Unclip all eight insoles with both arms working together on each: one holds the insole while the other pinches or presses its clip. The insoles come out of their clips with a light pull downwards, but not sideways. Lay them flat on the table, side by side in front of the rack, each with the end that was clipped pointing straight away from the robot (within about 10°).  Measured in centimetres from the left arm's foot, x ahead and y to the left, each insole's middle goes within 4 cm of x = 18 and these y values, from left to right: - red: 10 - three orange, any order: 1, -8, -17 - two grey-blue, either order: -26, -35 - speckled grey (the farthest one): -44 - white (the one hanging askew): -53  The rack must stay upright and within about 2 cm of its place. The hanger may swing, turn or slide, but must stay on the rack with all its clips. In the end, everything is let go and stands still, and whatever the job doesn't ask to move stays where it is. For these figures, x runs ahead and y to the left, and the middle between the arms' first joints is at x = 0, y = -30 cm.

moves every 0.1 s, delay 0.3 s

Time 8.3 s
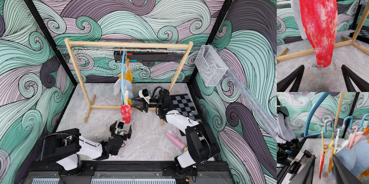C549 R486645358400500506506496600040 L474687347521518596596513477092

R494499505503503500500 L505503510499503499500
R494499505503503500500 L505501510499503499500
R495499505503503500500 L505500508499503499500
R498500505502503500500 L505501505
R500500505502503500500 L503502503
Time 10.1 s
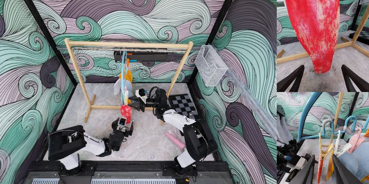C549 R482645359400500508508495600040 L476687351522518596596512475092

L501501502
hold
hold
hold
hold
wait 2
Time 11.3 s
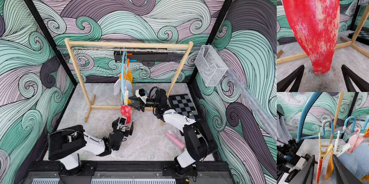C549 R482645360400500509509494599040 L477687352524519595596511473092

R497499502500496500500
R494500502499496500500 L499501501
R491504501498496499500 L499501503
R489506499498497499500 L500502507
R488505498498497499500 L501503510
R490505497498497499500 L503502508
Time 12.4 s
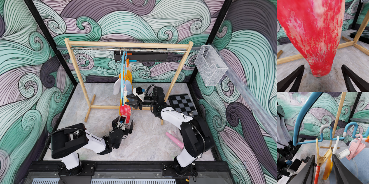C549 R478644361400499505505492600040 L476689355523520595596512474092

R494506500 L506498506
R496506501 L505498504
R497506501 L504498501
R498507501 L503498501
R498507500 L503498501
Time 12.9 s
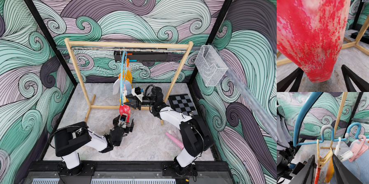C549 R476643361400499505505492600040 L477689358523520595596512474092

R498507500 L503499501
R498507500 L502499501
R498507500 L502499501
R498507500 L502498501
R498507500 L502499501
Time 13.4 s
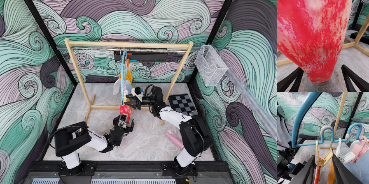C549 R476643361400499505505492600040 L477689358524520595596512474092

R498506500 L502499501
R499504500 L502499501
R499502500 L502499501
L502499501
L502499501
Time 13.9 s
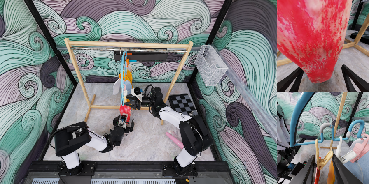C549 R476645361400500505505493600040 L477689358524520595596512474092

L502499501
hold
hold
hold
hold
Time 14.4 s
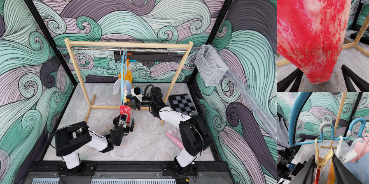C549 R476645361400500505505494600040 L478689358524519595596512474092

L499500499500500500495
L498501499500500500495
L498501499500500501492
L498501499500500501492
L498502499499500501492
L498501499499500501492
L498502499499500501492
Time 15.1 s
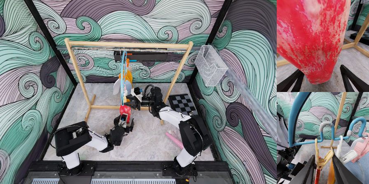C549 R476645361400500505504494600040 L478689358524519595596511474084

L498501499499500500492
L497502499499500501492
L497502499499500501492
L497501499499500501492
L497501499499500501492
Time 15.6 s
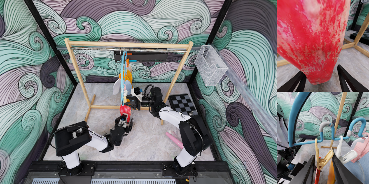C549 R476645361400500505504494600040 L478689358524519595596512473069

L498501499500500501492
L498502498499500501492
L498501498499500501492
L498501499499499500495
L498501498499500500506
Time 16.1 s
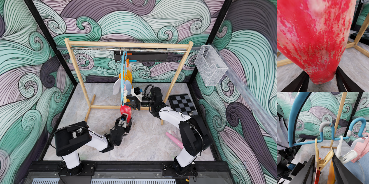C549 R476645361400500505504494600040 L478689359524519595596512473058

R500500499500500500492 L498501498
R500501499500500500492 L498501498
R500501499500500500484 L498501499
R501501500500500500484 L498501498
R501501500500501500484 L498502498
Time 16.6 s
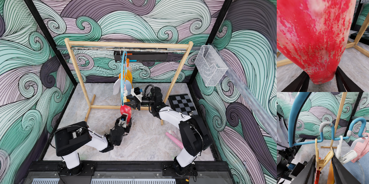C549 R475645361400500504504494600033 L478689359524519595596512473057

R501501501500501500489 L498501498
R501501501500501500492 L498501498
R501501501500501500493 L498501498
R501501501500501500493 L498501498
L498501498
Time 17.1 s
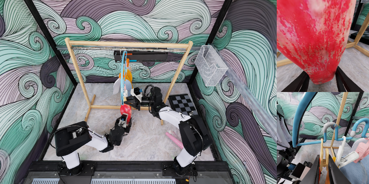C549 R475645361400500504504494600017 L478689359524519595596512473057

L498501498
L498501499
L498500499
L498500499
L498500499
